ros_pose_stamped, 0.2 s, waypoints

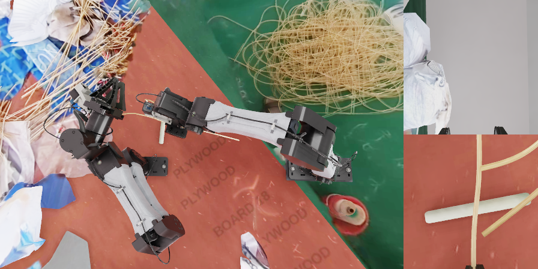R 144 183 96, 5 53 -85, 97 -23 -9, 4. L 220 295 265, 91 -41 8, -6 6 100, 32. Camera -5 -6 844, 15 11 -98, 2 -99 -11
right_pose: {position: {x: 0.1442, y: 0.1833, z: 0.0960}, orientation: {x: -0.762, y: -0.585, z: -0.188, w: 0.204}}
right_gripper: {position: 0.0037}
left_pose: {position: {x: 0.2199, y: 0.2948, z: 0.2653}, orientation: {x: 0.565, y: 0.375, z: 0.388, w: 0.624}}
left_gripper: {position: 0.0317}

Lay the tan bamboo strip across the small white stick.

right_pose: {position: {x: 0.1436, y: 0.1777, z: 0.0711}, orientation: {x: -0.766, y: -0.589, z: -0.188, w: 0.177}}
right_gripper: {position: 0.0000}
left_pose: {position: {x: 0.2199, y: 0.2948, z: 0.2654}, orientation: {x: 0.565, y: 0.375, z: 0.389, w: 0.624}}
